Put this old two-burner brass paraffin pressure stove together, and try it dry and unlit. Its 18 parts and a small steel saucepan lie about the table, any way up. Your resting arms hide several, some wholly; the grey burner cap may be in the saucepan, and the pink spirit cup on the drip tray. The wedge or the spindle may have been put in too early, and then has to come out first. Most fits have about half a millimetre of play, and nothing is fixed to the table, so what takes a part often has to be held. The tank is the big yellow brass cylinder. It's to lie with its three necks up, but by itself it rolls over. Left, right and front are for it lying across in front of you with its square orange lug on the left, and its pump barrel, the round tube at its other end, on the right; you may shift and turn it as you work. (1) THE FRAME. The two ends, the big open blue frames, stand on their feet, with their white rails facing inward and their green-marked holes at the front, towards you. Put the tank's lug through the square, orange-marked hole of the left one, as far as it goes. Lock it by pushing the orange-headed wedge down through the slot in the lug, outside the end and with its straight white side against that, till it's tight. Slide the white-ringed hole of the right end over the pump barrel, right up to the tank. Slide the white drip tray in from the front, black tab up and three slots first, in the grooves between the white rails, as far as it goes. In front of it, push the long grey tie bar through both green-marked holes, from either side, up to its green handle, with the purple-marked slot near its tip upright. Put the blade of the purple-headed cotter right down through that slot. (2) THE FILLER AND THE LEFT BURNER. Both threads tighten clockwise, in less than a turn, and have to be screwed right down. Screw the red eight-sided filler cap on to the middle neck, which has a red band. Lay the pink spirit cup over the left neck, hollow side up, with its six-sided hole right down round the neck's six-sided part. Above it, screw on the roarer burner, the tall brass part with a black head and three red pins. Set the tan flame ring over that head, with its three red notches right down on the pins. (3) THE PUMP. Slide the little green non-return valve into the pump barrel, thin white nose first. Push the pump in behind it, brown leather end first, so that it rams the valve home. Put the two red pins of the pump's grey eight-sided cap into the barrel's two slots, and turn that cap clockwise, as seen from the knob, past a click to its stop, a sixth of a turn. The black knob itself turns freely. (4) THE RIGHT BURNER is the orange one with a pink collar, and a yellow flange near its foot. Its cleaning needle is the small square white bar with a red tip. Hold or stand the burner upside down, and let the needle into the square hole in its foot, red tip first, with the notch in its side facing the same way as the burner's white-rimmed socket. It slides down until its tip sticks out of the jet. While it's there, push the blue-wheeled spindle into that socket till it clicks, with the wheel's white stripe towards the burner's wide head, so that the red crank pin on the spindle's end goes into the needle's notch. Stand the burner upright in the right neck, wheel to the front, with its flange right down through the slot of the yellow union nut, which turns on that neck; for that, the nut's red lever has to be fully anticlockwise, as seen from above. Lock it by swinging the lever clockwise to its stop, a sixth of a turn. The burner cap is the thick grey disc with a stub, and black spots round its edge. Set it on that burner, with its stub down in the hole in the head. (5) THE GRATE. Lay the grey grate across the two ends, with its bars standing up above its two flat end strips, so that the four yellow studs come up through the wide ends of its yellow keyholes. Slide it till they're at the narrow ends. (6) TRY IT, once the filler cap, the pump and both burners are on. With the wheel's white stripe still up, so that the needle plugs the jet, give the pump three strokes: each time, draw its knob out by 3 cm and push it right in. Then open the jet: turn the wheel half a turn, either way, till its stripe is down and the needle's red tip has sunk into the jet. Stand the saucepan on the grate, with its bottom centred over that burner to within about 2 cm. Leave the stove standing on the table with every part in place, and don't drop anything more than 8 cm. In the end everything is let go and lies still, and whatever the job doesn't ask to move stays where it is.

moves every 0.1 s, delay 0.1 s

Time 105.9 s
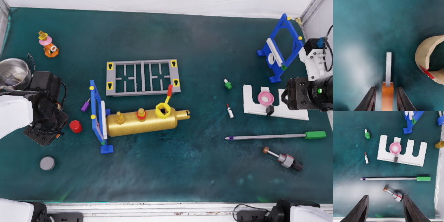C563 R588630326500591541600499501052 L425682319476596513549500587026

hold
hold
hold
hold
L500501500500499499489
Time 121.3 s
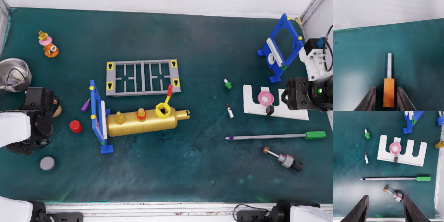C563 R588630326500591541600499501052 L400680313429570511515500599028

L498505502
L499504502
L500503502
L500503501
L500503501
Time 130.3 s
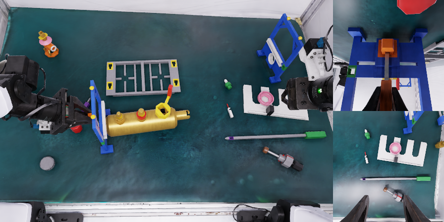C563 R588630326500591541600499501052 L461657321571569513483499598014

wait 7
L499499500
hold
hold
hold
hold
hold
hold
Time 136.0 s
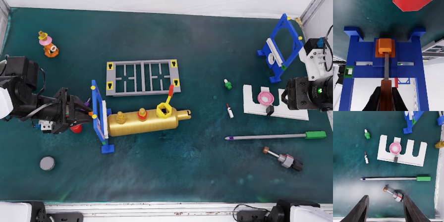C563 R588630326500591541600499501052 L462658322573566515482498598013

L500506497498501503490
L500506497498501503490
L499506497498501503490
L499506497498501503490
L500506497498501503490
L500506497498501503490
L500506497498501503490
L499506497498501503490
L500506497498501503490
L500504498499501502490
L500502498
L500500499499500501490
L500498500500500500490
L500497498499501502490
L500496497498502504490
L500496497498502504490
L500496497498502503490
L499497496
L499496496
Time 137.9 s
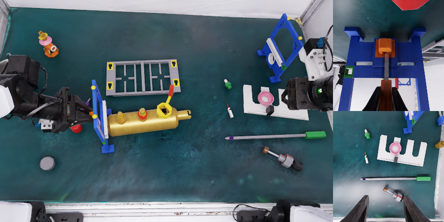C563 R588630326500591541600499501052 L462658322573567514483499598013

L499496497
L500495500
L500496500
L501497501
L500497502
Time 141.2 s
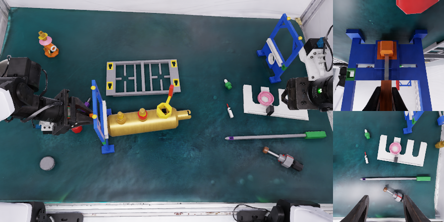C563 R588630326500591541600499501052 L462659321572568514483498598013

L501503500
L501503500
L500503500
L500503500
L500503500
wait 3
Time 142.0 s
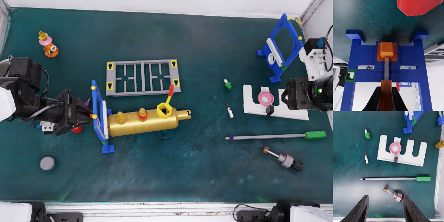C563 R588630326500591541600499501052 L462659321572568514483499598013

L500505500
L500509500499500500490
L501512500
L501512500500500499490
L501510500
L501509500
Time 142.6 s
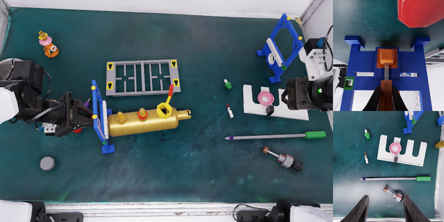C563 R588630326500591541600499501052 L462663321572568513483499599013

L499509499498499502490
L498510497497499505490
L498512496496499508490
L497515494495500510490
L496514494495500510490
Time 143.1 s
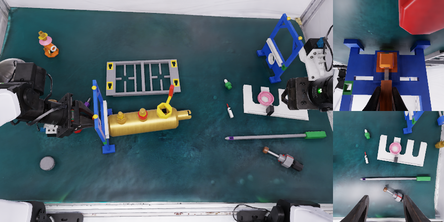C563 R588630326500591541600499501052 L463664321572568513482499598013

L494514494496500506490
L492515494497500503490
L492515493497500500490
L491516493497500498490
L493516493497500501490
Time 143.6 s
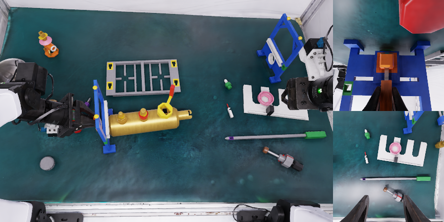C563 R588630326500591541600499501052 L463664321573567513482500598013

L495516493497501505490
L496516493496500509490
L495516493496500511490
L494516494496500510490
L494516494496500508490
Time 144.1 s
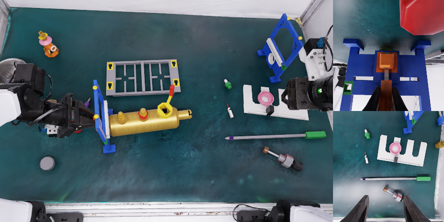C563 R588630326500591541600499501052 L463664321574566514482500598013

L493516494496500506490
L493516494496500506490
L493516493496500506490
L493516494496500506490
L493516494496500506490
L493516494496500506490
L493516494496500506490
L493516493496500506490
L493516493496500506490
L493516494496500506490
L493516493496500506490
L493516494496500506490
L493516494496500506490
L493516494496500506490
L493516493496500506490
L494516494496500507490
L495515494495500509490
L495515494495499510490
L496514495495499511490
L494515494496499508490
L493516494496500505490
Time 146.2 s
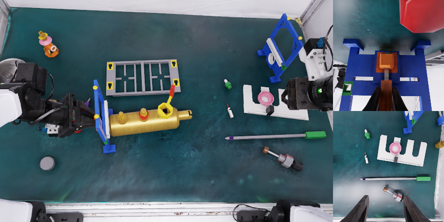C563 R588630326500591541600499501052 L464664321572568513482499598013

L491514494497499500490
L491514494497499498490
L494514494497500501490
L495514494496500505490
L496515494495500508490
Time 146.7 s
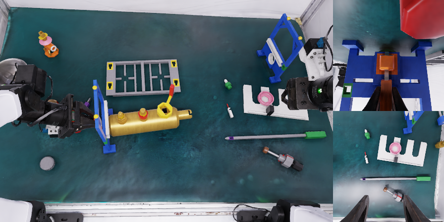C563 R588630326500591541600499501052 L463665321575565514483500598014

L495515494495499510490
L494515494495499510490
L493516494496499509490
L493516494496499507490
L493516494496499506490
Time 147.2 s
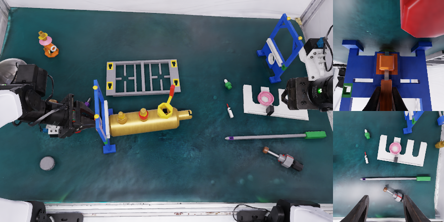C563 R588630326500591541600499501052 L464665321574566514482500598013

L493516494496499506490
L493516494496499506490
L493516494496499506490
L493516494496499506490
L493516494496499506490
L493515494496499506490
L493515494496499507490
L493516494496499507490
L493516494496499506490
L492516494496499506490
L493515494496499507490
L493516494496499507490
L493516494496499507490
L496508497498500503490
L500500501500500500490
L500500500500500500525
L499501500500500501525
L499501500500500501520
L499498502
L499497502
L499497502
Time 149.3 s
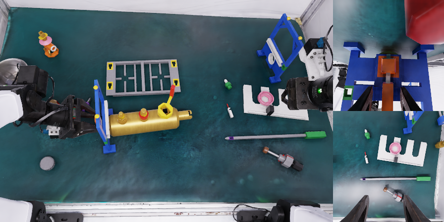C563 R588630326500591541600499501052 L464666321574566513482501598037

L495494501
L491490501
L482481499
L474473499
L479476498
L489483495
L498490493
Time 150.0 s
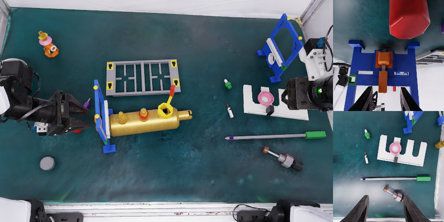C563 R588630326500591541600499501052 L457661321573567514481501598037

L500491496
L499491499
L499491501
L499491502
L499494502
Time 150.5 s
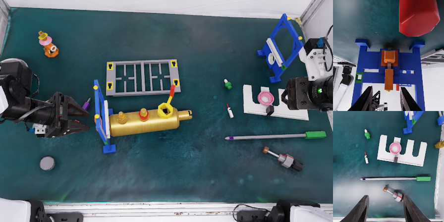C563 R588630326500591541600499501052 L457660320574567512483501599037

L499497501
hold
hold
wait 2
R501500515504499502494
R502500530507498503494
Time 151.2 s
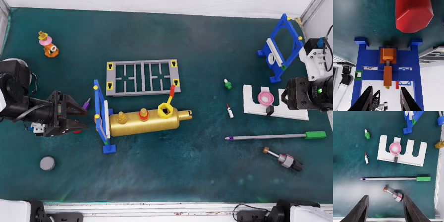C563 R588630326500591541600499501052 L457659320573567513483500599037

R503500543510497504500
R504499551513496504483
R504494554516495505483
R505490555518494504490
R506488556518494504491
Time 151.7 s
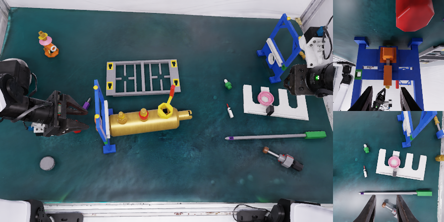C563 R590633339496588548600503502031 L457659320574566513483500599037

R507485556519493503491
R508483557520493503495
R511482556521493502500
R512482556522492501500
R514481555522492501500
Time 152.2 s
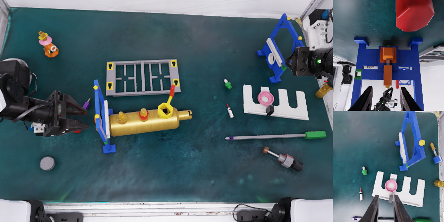C563 R595633357491578561600507506023 L457659320574566513483500599037

R516482554523492500500
R517482552523492499500
R516483548522492498500
R511483538519492498500
R508487531517493497500
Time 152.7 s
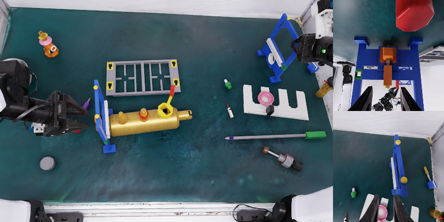C563 R602634373486566574599506513023 L457659320574566513483500599037

R507490526515494497500
R507495522513495497500
R506503518510495498500
R505506514508496499500
R503506512507496499500
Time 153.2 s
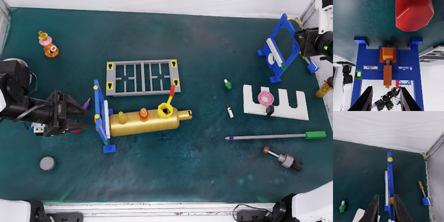C563 R606633381485556581599502517023 L457659320574566513483500599037

R503505511506496499500
R503504510506496499500
R503506510506497499500
R502505508505497499500
R500504507504497500500
